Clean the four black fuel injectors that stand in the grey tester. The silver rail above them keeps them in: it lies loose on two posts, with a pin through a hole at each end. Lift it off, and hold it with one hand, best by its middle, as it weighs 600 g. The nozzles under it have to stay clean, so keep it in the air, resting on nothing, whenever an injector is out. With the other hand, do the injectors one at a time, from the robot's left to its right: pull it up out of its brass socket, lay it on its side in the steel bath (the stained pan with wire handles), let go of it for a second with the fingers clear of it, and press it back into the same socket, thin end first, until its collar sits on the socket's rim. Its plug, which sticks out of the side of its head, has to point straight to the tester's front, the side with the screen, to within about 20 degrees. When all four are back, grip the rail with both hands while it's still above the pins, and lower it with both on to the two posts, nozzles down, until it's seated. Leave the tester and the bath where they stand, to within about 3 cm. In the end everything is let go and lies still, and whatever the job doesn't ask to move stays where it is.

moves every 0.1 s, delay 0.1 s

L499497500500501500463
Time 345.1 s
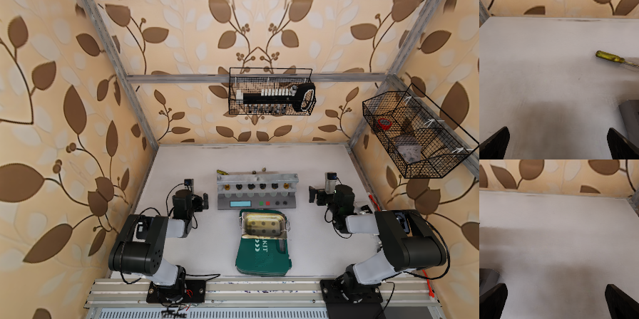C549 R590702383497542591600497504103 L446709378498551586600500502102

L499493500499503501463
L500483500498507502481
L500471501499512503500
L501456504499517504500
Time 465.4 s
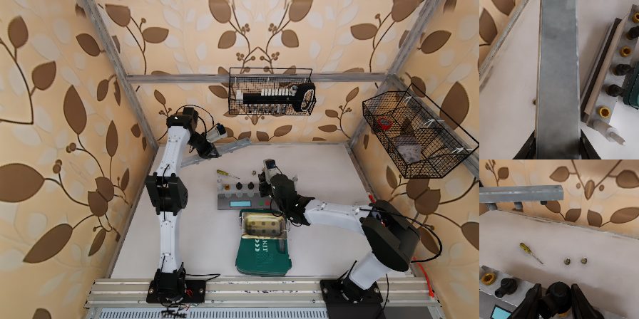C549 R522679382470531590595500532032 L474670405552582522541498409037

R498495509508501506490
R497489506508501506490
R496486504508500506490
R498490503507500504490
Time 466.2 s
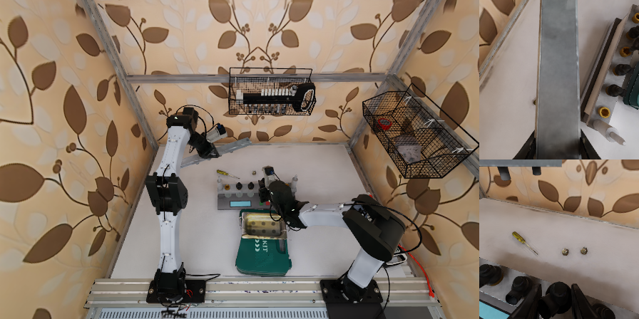C549 R523689382471534589595498532032 L474670405552582522541498409037

R497487504506500504490
R497490503505500504490
R498492503505500503490
R498491503505500503490
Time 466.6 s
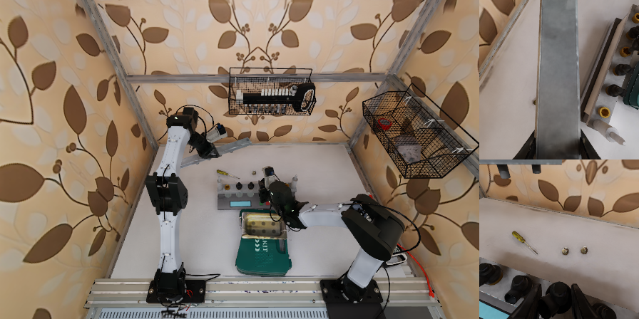C549 R523689382470533590595498532032 L474670405552582522541498409037

R498491503504500503490
R498491503504500503490
R498491502504500502490
R498491502504500502490
R498491502504500502490
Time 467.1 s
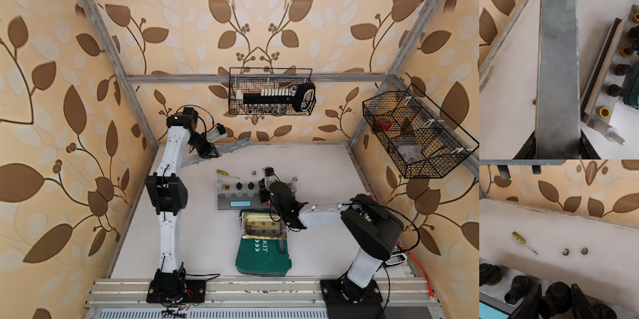C549 R523689382470533590595498532032 L474670405552582522541498409037

R498491503504501502490
R498491503503501502490
R499491503503501502490
R500491503503501502490
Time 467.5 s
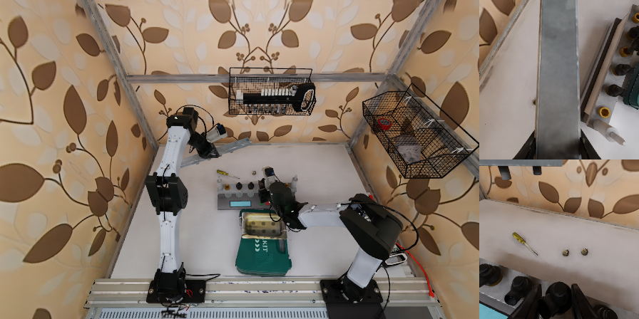C549 R523689383470531590595498532032 L474670405552582522541498409037

R500492502502501502490
R500494501
R500496501
R500496501
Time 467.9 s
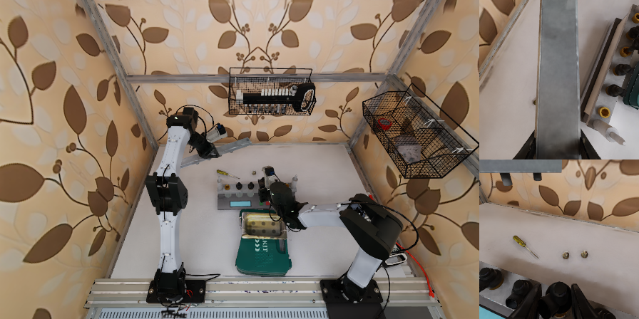C549 R523688383470530591595498532032 L474670405552582522541498409037

R500497501
R500497501
R499497501
R499497500
R499497500
R499497501
R500497501
R500498500
hold
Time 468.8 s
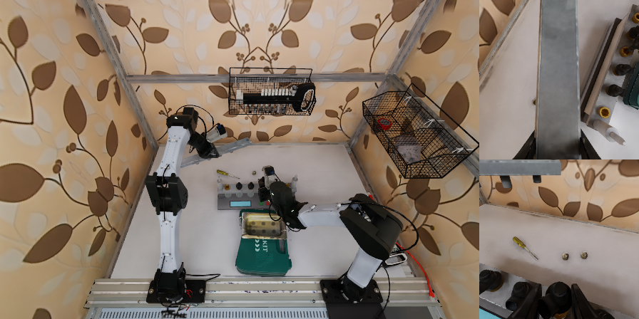C549 R522687383470529591595499531032 L474670405552582522541498409037

hold
R500502498
R500505496499499499490
R500505496
R501508495
R502511495
R502512494
R502515494
R502517494
R501518495
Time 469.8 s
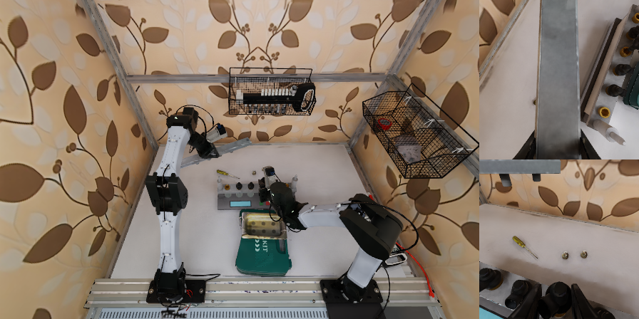C549 R523688383470529591595499531032 L474670405552582522541498409037

R501520495
R501523495
R501524495498500498490
R501524495498500498490
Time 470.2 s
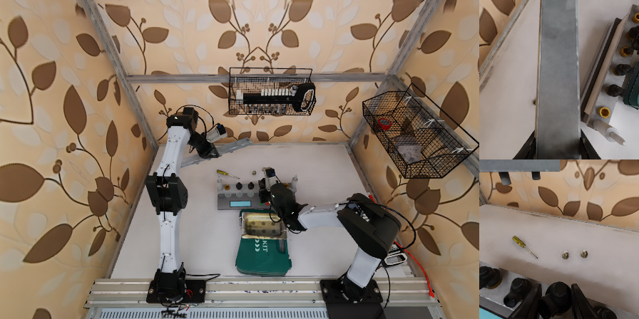C549 R523690383470528591595499531032 L474670405552582522541498409037

R500524495
R500523495
R501523495497499498490
R501523495497499498490
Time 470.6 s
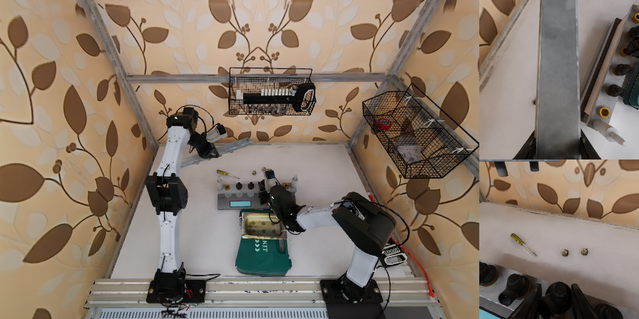C549 R523692383471529591595499531032 L474670405552582522541498409037

R501524494497499497490
R501526495496499497490
R502527495496499497490
R502528495496499497490
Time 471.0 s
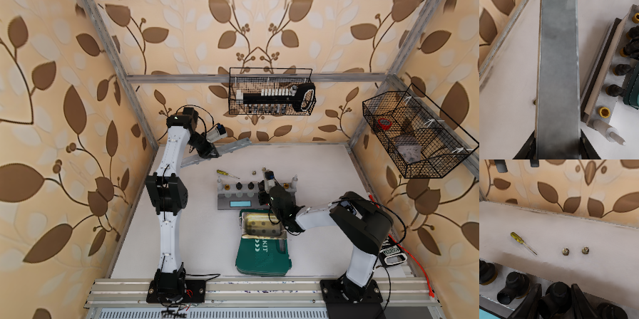C549 R523693383470528591595499531032 L474670405552582522541498409037

R503530495495500496490
R503532495495499496490
R503530495494499496490
R503529495495499496490
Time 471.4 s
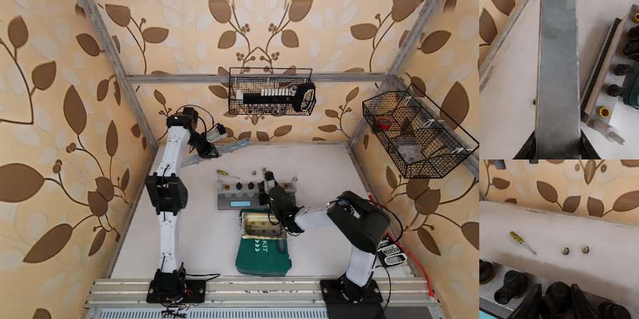C549 R523695383471528591595499531032 L474670405552582522541498409037

R502527494495499496490
R502527494495499496490
R503526495495499496490
R503527495495499496490
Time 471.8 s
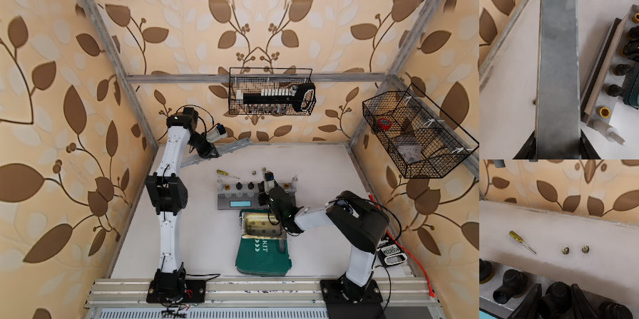C549 R523695383471528591595499531032 L474670405552582522541498409037

R503526495495499496490
R502526494495499496490
R505533493492499495490
R508539492490499494490
R508538492490499494490
R508543489488499494490
R508546488487499493490
R509549487486499492490
R510551486485498491490
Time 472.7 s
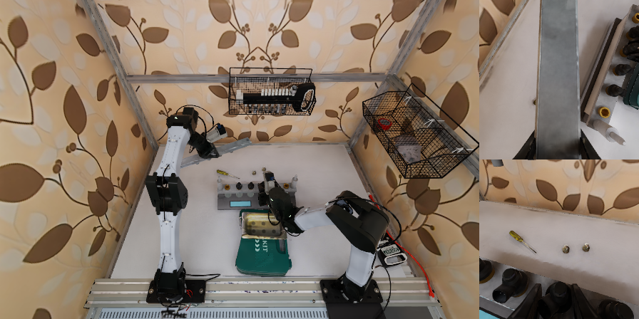C549 R523696383471529591595501530032 L474670405552582522541498409037

R510552485485498491490
R510554484486497485490
R510555482487496480490
R510556482487496479490
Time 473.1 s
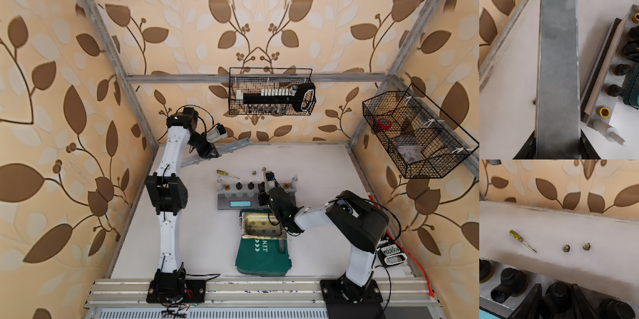C549 R523696383471530591595501530032 L474670405552582522541498409037

R512556484486497481490
R513555485485498484490
R514555485485499485490
R513555485486499486490
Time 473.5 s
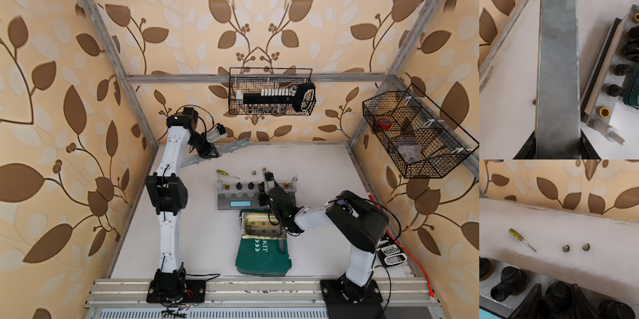C549 R523696383471530591595499531032 L474670405552582522541498409037

R512554484486498486490
R513555485485498486490
R513555485485499485490
R512555484485498485490
R512555483485498485490
R513555484485498486490
R509541488490499489490
R505528491494499493490
R501515494497499497490
R498503498501499500490
R499503498
R499504498
R499504498
R499504498
R499504498
R499504498
R499504498
R499503498
R499503499
R499503499
R499504499
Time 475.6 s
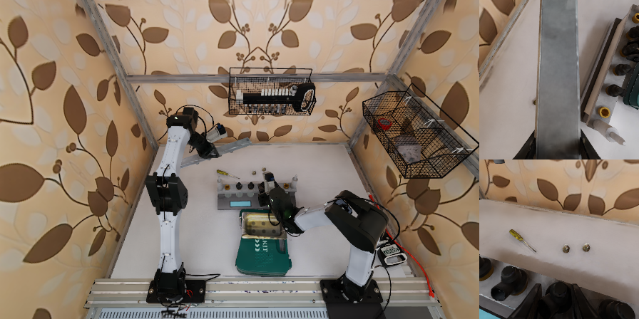C549 R523696383470528591595499531032 L474670405552582522541498409037

R499503499
R499503499
R499503499
R500503499
R500503499
R499503499
R500503499
R500503499
R500503499
R500503499
R500503499
R500503499
R500503499
R500503499
R500503499
R500503499
R500503499
R500502500
R500502500
R500503500
R500502500499500499514
R501502500499500499513
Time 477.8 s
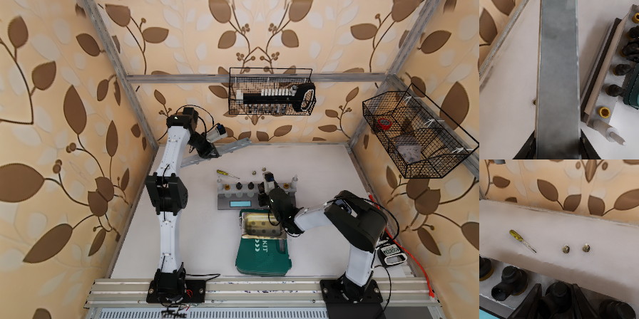C549 R523696383470528591595499531032 L474670405552582522541498409037

R500502500499500499512
R501497501
R501492502502501502500
R501492502502501502500
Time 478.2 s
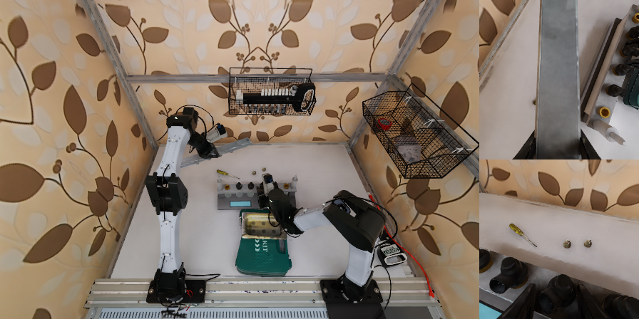C549 R522699382470531590595498532044 L474670405552582522541498409037

R502493502502502502500
R504494502502504502500
R507495503502507501500
R511496504501511501500
R511497503501514501500
R511497503500516500500
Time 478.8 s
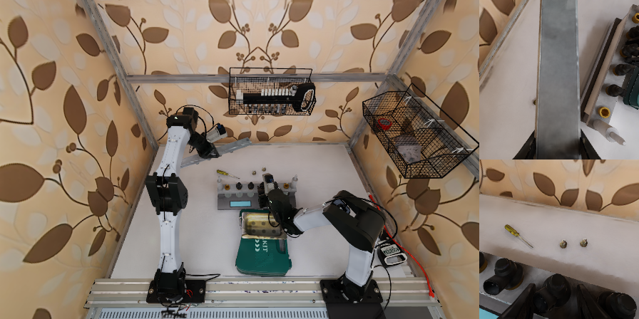C549 R524699382476531592596497526044 L474670405552582522541498409037

R509497503501518500500
R508498503501518500500
R508501502500519500500
R509503501500519499500
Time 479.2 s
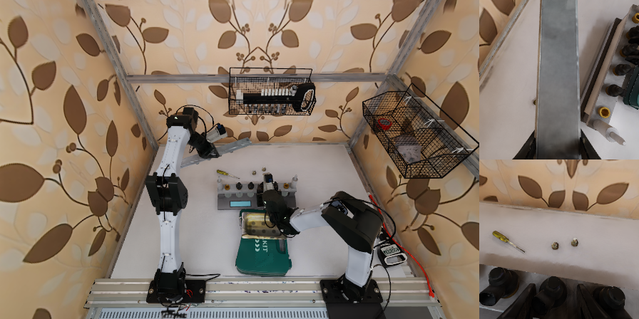C549 R525697383489530595599497513044 L474670405552582522541498409037

R510503501500519499494
R510503500500519499494
R508503500500517499500
R506502500500516499500
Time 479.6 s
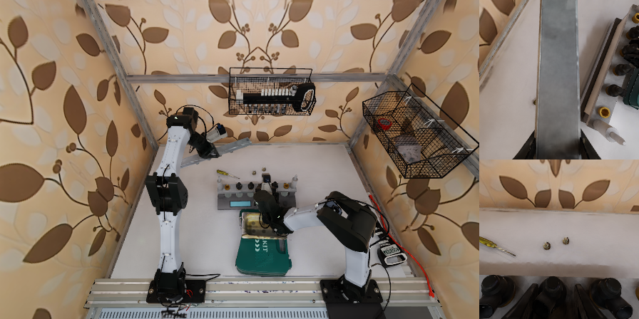C549 R525697383503530595600497498038 L474670405552582522541498409037

R503501500501512500500
R501500501501509500500
R501499501501507500500
R499498502501505500500
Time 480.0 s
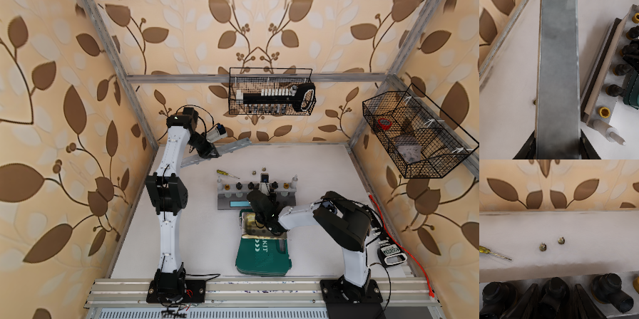C549 R524697383510529595600498491038 L474670405552582522541498409037

R498498502501504500500
R499499501501503500500
R501500500501503500500
R502501500501503499500
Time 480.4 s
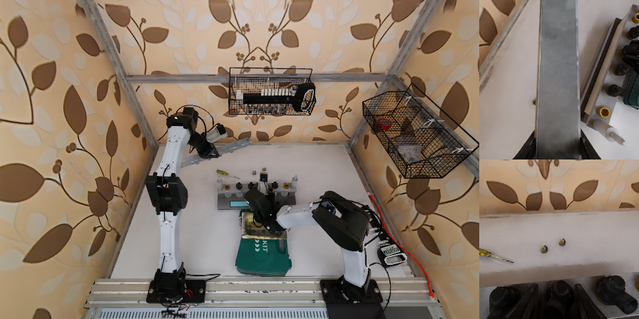C549 R523696383510529595599499490038 L474670405552582522541498409037

R502501500501503499500
R502501501500503499500
R502501501
hold
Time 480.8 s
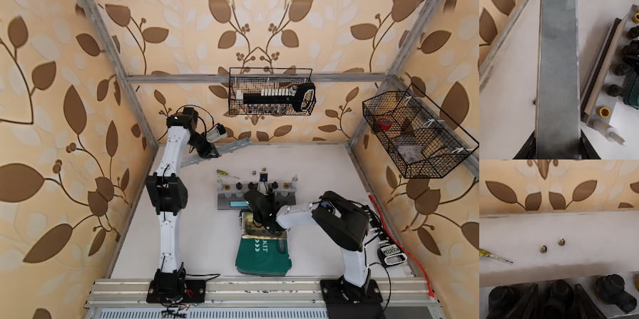C549 R523697383511529595599498489038 L474670405552582522541498409037

hold
hold
hold
hold
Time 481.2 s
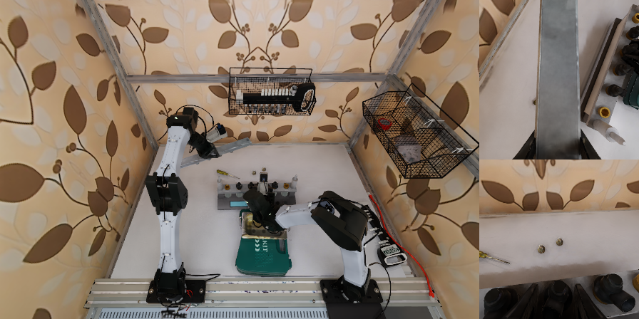C549 R524697383513529595599498487038 L474670405552582522541498409037

hold
R500499500500500500461
R500500500500500500461
R498500500500499501474
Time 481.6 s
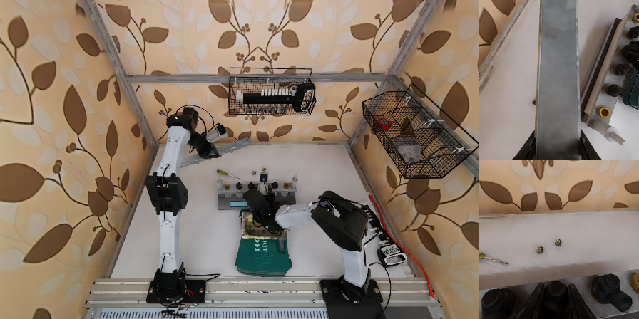C549 R524697383514529595599497486026 L474670405552582522541498409037

R498500500500499501474
R498500500500499501474
R491498502500493502490
R483496504501488502490
R481499502500481501490
R478502501499474501490
R479507498496468501490
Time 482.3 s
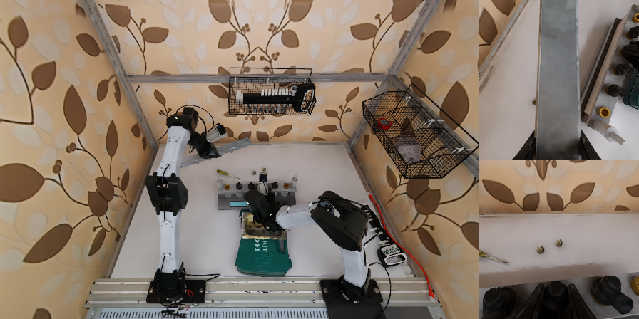C549 R524697383510527596599495491026 L474670405552582522541498409037

R479512494494464500490
R483515492493465500490
R488518491493468499490
R496520492493476497490
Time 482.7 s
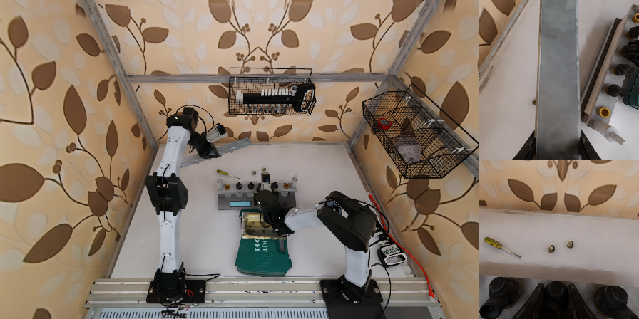C549 R524697383489528595599497512026 L474670405552582522541498409037

R502521493492483496490
R504522493492488495490
R501511496496491497490
R499499499500494500490
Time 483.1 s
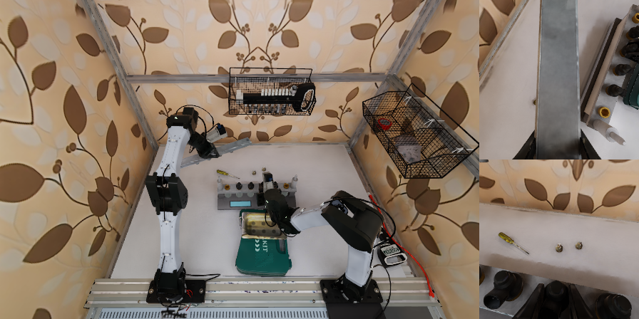C549 R524697383480528594598499521026 L474670405552582522541498409037

R499499499500495500490
R499500499500495500490
R499500499500495500514
R500500499499495500511
R499500499499495500510
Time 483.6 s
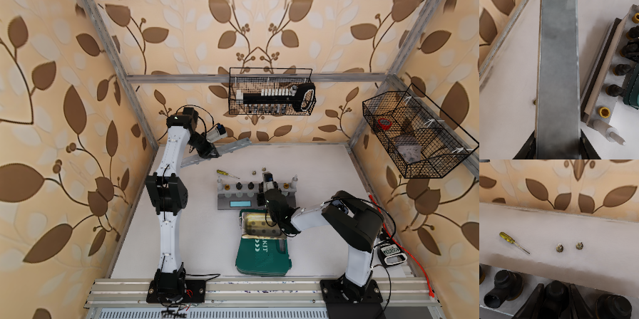C549 R522697383477529593597499524037 L474670405552582522541498409037

R502499500500497499500
R503499499
R503498499
R503496500
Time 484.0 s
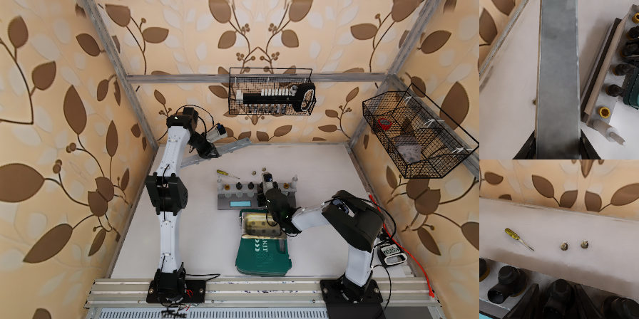C549 R523698383475531592596498527037 L474670405552582522541498409037

R502494501
R502493501
R501493501
R500495501
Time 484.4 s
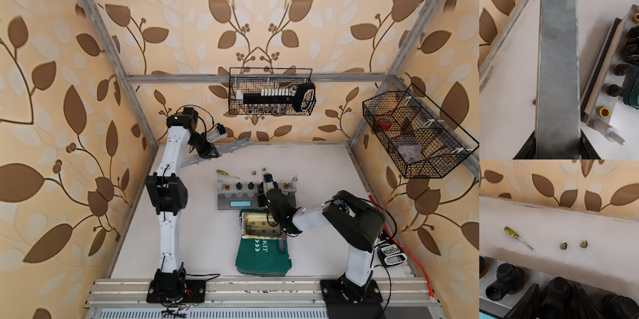C549 R523697383474530592596498527037 L474670405552582522541498409037

R501498501
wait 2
R501497495
R501494491
R504486481
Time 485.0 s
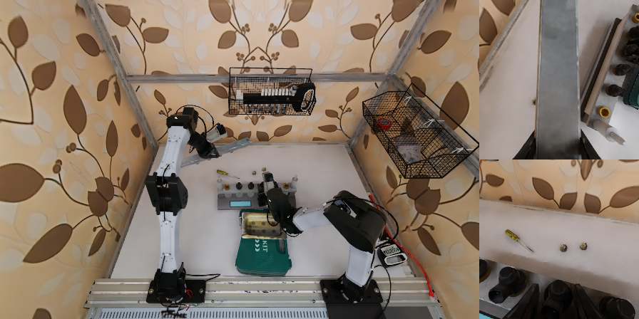C549 R524696383475529592596499527037 L474670405552582522541498409037

R507481474
R512486471499506499500
R516494476498511499500
R517506484496512498500
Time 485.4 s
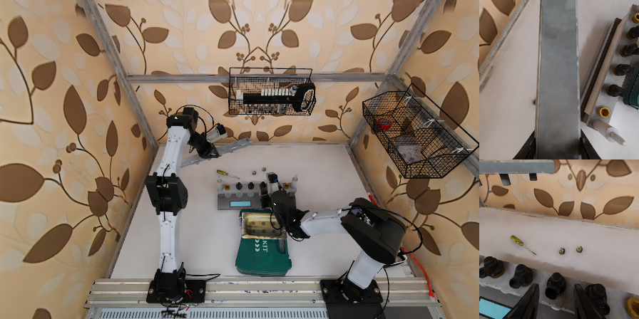C549 R526687375477525594597500524037 L474670405552582522541498409037

R520514489496514498500
R520514493496514498500
R518511494497513499500
R515509495498512499500
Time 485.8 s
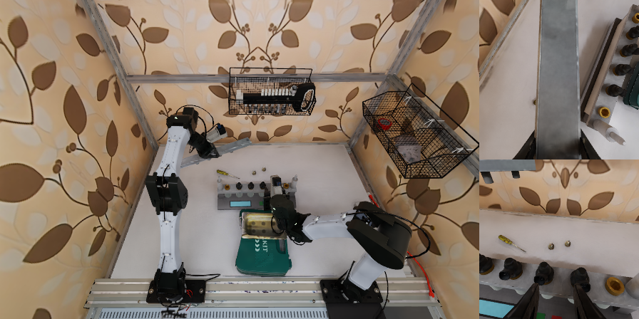C549 R531689374488527596599499512037 L474670405552582522541498409037

R514508495498511499500
R510507495498508499500
R510507495498508499500
R509507496498508500500
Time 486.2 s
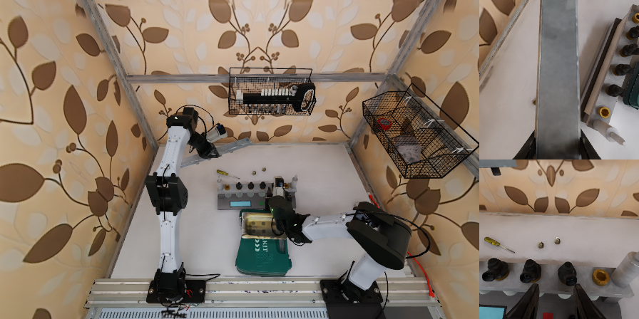C549 R535690373497527596600498504037 L474670405552582522541498409037

R508506496498508500500
R505505497499506500500
R502504497499504499500
R500503498
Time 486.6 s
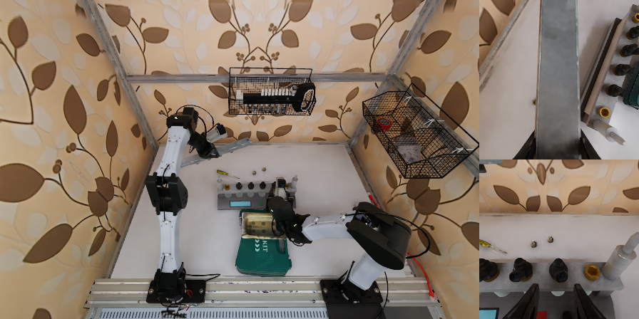C549 R537690373502528596600499498037 L474670405552582522541498409037

R499504498
R498504498
R498503499
R498502500
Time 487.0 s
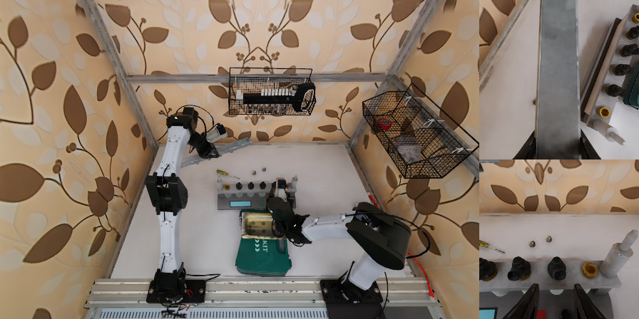C549 R537691372503528596600498497037 L474670405552582522541498409037

R499502501
R499502501
R499503500
R499503500
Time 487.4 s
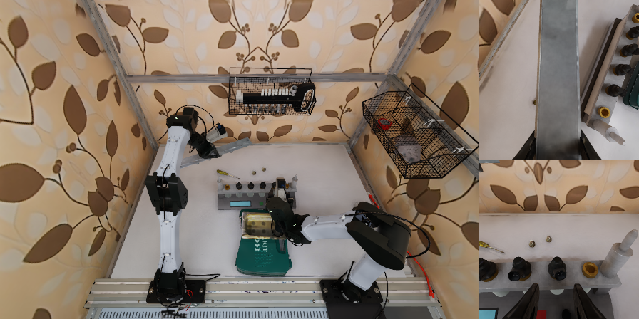C549 R537691372504528596600498497037 L474670405552582522541498409037

hold
hold
hold
hold
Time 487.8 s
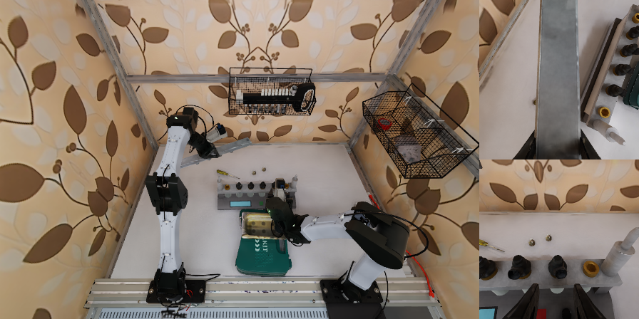C549 R537691372504528596600498497037 L474670405552582522541498409037

R499499502500498501500
R498498504501498502500
R496499508501496502500
R495500512501494502500
R496504516501494501500
R499505519501495501500
R499506519501496500500
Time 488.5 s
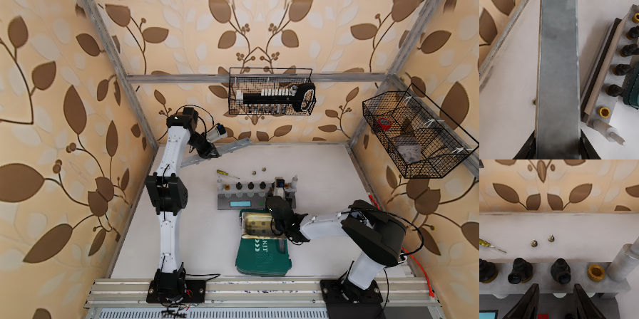C549 R537693375501529596600499499037 L474670405552582522541498409037

R498503518501496501500
R497500515501497501500
R497499513501497501500
R498500512
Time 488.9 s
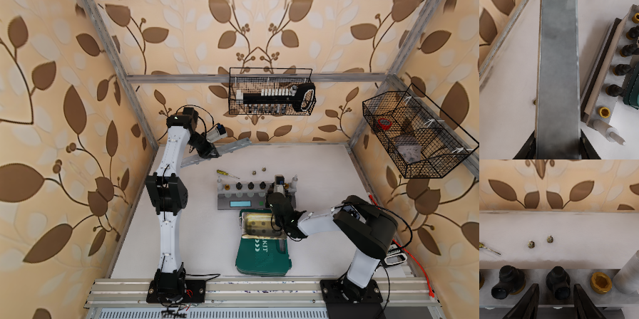C549 R537695380500529596600499500037 L474670405552582522541498409037

R499502511501498500500
R500502510
R500501509
R500500508501499500500
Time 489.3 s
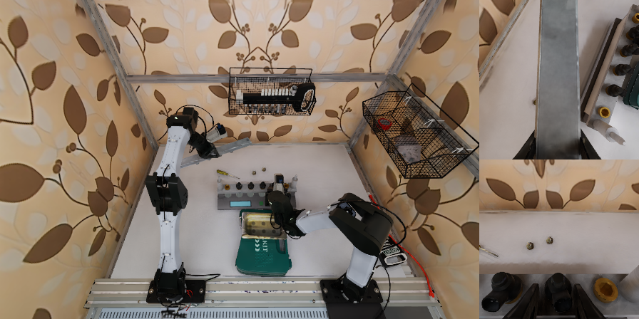C549 R537697382501529596600499500037 L474670405552582522541498409037

R500499507
R500498505
R500498504
R500497504
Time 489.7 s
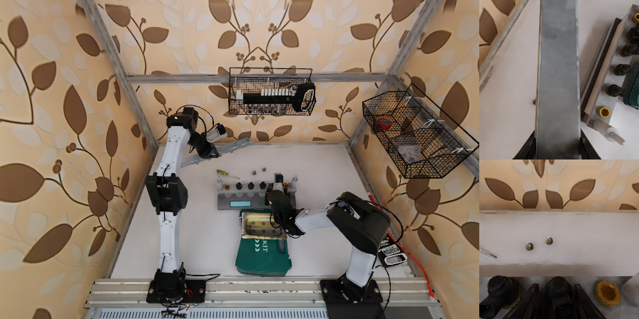C549 R537697383501529596600499499037 L474670405552582522541498409037

R501497504
R501498504
R500498503
hold
hold
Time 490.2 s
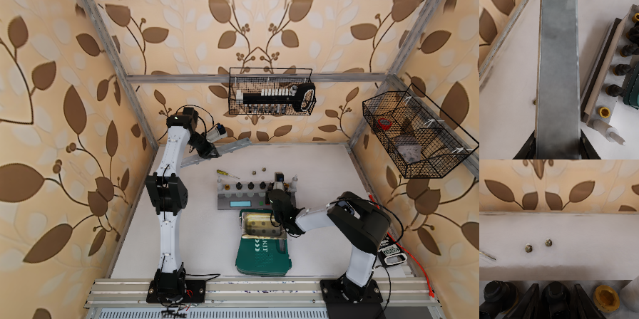C549 R537697384500529596600499500037 L474670405552582522541498409037

hold
hold
hold
hold
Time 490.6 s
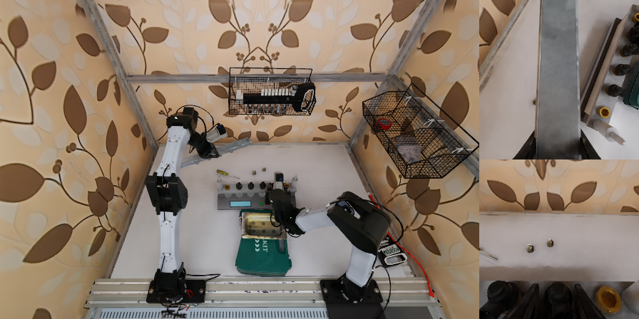C549 R537697384500528596600499501037 L474670405552582522541498409037

R501501500500500500463
R501501500500500500463
R499501499499500500474
R499501499499499500474
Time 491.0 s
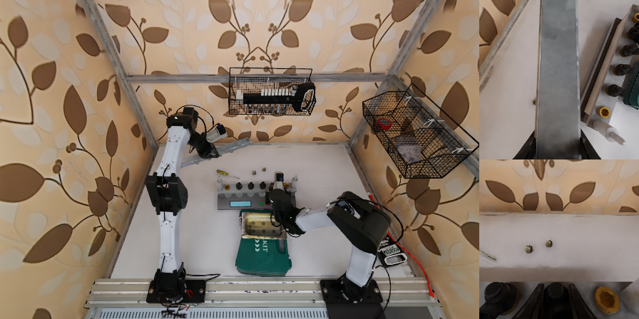C549 R537697384500528596600499500026 L474670405552582522541498409037

R499501499499499500474
R498492501502500502490
R498484503505501505490
R497470506509502508490
R495456508513502512490
R494442508513502512490
R495429508513502512490
R496430507509501509490
R497436505505500505490
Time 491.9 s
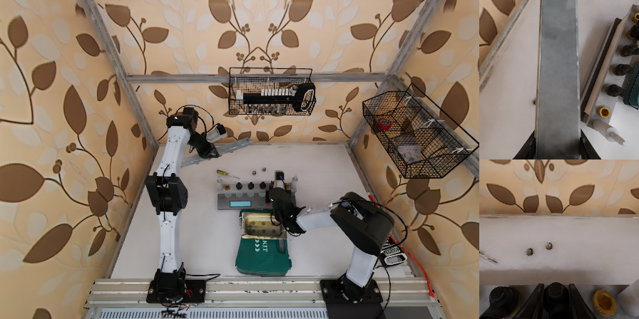C549 R537690385501526597600500499026 L474670405552582522541498409037

R498457502500500501490
R504489496492499493490
R506506494491500492490
R506506495494500494490
